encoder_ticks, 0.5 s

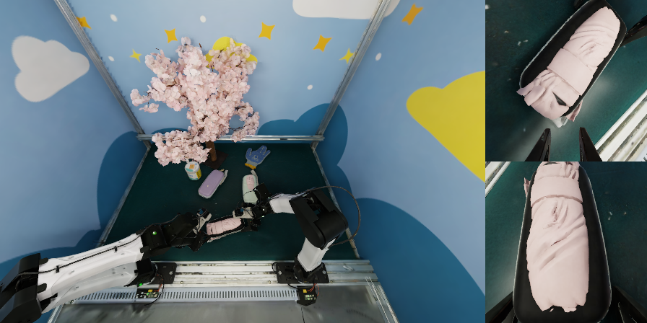R joints 31 103 40 -11 -47 -69, 208 -59 18, -17 73 -66, 97 23 0, 90. L joints -56 58 25 -23 4 -24, 130 92 67, 24 -49 -84, -57 -77 29, 27. Camera -52 -54 803, 63 -2 -78, -1 -100 2
2404,3215,2505,1922,1516,1260,90,1416,2706,2330,1784,2092,1772,27

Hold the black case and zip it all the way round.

2387,3190,2516,1863,1474,1231,91,1631,2713,2318,1855,2127,1919,49
